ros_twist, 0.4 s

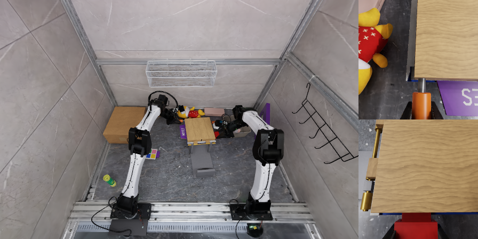R 407 -183 118, -4 68 -73, 100 8 2, 40. L 512 63 121, 6 -71 -71, -99 -11 2, 18. Camera -122 54 892, 65 1 -76, 1 -100 0

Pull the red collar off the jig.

right_twist: {linear: {x: 0.006, y: 0.029, z: 0.003}, angular: {x: 0.00, y: 0.00, z: 0.05}}
right_gripper: {position: 0.000}
left_twist: {linear: {x: -0.007, y: 0.023, z: 0.003}, angular: {x: 0.06, y: -0.01, z: 0.04}}
left_gripper: {position: 0.000}
